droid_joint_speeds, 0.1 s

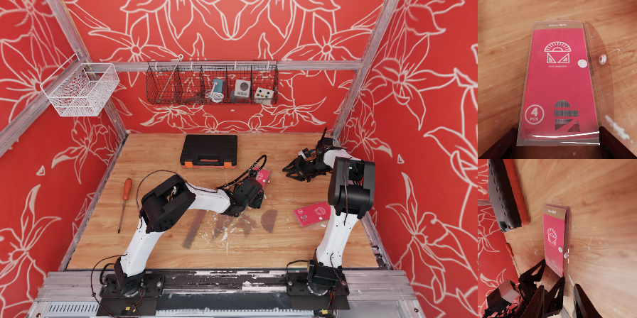R joints -11 113 78 -43 -49 16, 408 -257 88, 28 72 -63, -24 -58 -77, 31. L joints -56 127 77 3 -24 -23, 355 -103 13, 70 -29 -66, -39 -92 -1, 80. Camera -197 -51 848, 67 0 -74, -1 -100 0

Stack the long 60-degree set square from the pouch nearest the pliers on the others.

[0.04, -0.10, 0.16, -0.23, 0.02, 0.07, 0.67, 0.02, -0.16, 0.01, -0.17, 0.01, 0.01, 0.58]
